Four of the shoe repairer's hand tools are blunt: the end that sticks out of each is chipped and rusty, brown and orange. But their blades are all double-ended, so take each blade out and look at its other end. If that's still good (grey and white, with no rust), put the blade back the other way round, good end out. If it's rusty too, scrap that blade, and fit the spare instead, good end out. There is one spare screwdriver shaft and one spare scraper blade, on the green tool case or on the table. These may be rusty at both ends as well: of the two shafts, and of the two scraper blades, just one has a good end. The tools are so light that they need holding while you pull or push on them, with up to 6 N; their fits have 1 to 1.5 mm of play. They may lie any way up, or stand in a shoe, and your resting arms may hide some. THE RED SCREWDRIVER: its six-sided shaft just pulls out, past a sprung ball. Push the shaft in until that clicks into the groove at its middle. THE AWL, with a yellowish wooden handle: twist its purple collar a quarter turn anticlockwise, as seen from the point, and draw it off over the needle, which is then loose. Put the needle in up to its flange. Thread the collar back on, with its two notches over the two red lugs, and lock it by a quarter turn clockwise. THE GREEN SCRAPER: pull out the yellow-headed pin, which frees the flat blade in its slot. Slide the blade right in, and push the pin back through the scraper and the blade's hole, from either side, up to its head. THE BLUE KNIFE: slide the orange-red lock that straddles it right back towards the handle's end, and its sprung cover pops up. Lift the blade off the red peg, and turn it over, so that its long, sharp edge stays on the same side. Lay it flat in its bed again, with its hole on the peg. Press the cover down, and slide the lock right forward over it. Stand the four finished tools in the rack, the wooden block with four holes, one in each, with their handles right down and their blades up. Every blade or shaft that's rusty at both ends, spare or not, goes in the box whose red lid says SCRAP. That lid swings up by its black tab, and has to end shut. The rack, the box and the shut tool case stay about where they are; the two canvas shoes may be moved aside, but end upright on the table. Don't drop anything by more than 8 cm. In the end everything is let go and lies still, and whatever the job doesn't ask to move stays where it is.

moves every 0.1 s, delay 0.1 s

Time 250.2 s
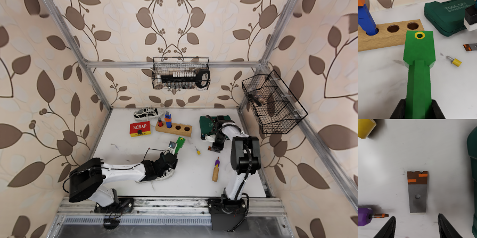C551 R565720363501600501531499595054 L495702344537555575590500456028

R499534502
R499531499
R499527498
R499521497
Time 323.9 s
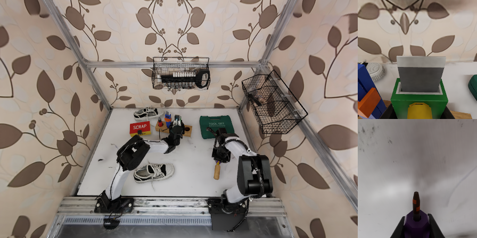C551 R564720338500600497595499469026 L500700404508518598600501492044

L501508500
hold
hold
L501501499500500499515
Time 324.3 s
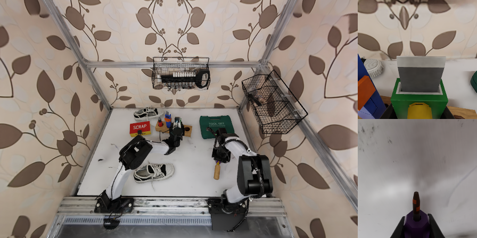C551 R564720338500600497595499469026 L500703404508518598600501492044

L501501499500500499515
L500502499500500499514
L500505499
L500507498
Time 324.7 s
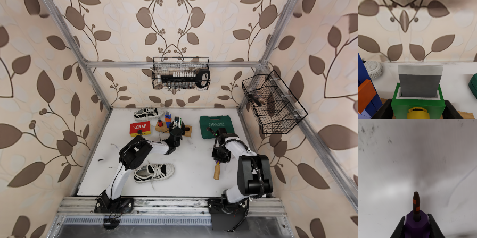C551 R564720338500600497595499469026 L500701404508515598600499492058

L500507498
L498508483
L497508469
L495504458
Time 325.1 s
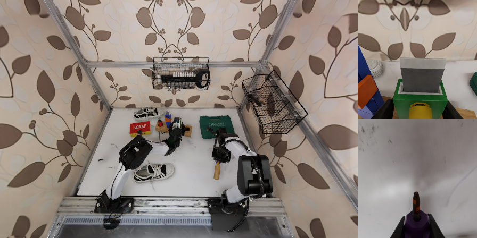C551 R564720338500600497595499469026 L499705402508518598600501492058

L499485454502499498500
L501466471506498493500
L499458474504501493500
L496462471499505495500
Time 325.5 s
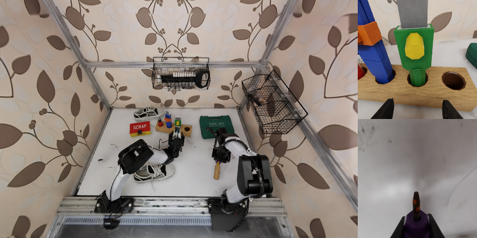C551 R564720338500600497595499469026 L499711388510523597599506489058

L494469463495508498500
L499474458493511499500
L505481454491514501500
L505490454489514503500
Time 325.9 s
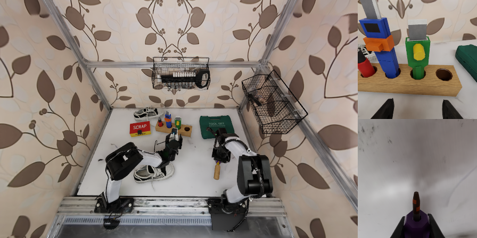C551 R564720338500600497595499469026 L497703377517526595598503482058

R489500509500502500490 L504495454488514504500
R479499517500505501490 L505497453488514504500
R472498525501506501490 L504500453488514504500
R469493531503509501490 L505502453488514504500
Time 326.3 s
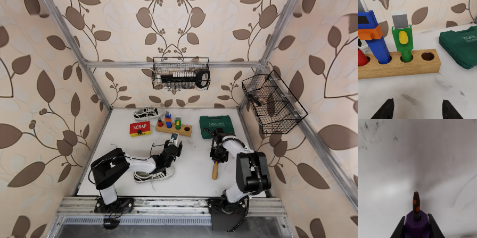C551 R560721339501600494595497469026 L499701363529537588594504467058

R468492531504511501490 L505504453488514504500
R468492529503511501490 L505505453488513504500
R467492526502512501490 L506507452488513504500
R466491524502512501490 L507508452488513504500
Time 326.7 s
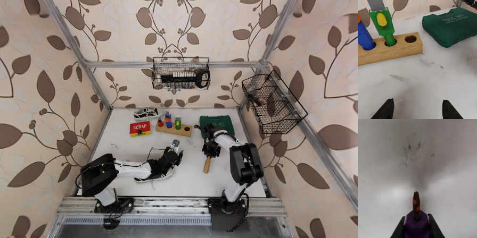C551 R551721347500600496593498464026 L501702351538546580589503455058

R466490522501512500490 L506509453488513504500
R464489520501512500490 L502505468491508503500
R464489518501513500490 L499501482495504502500
R467489515500512501490 L497497493
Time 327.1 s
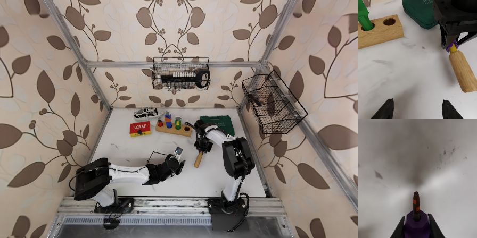C551 R538719355500600498589499455026 L504706337546556568582501443058

R479491510500510501490 L497495497
R483492507500509500490 L498493497
R485492505500508500490 L498493498
R483491506500506500490 L499493498
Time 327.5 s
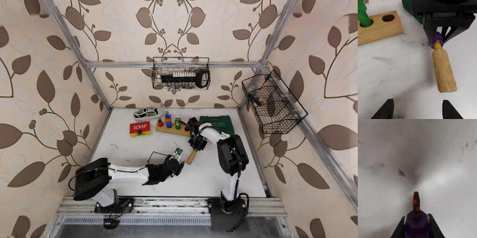C551 R530718357499600498585500447026 L503707336546558567582501443058

R484491507500505500490 L500495498
R488492506500505500490
R490493505500504500490
R491493504500504500490
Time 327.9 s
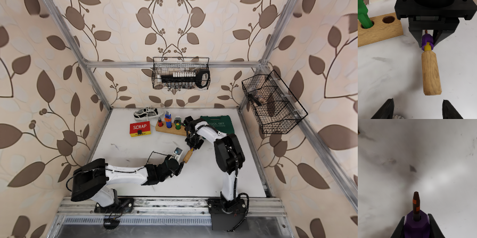C551 R525717359499600498583500444026 L503705335546558567582501443058

R490493504500503500490
R490493505501503500490
R492494504
R495495503
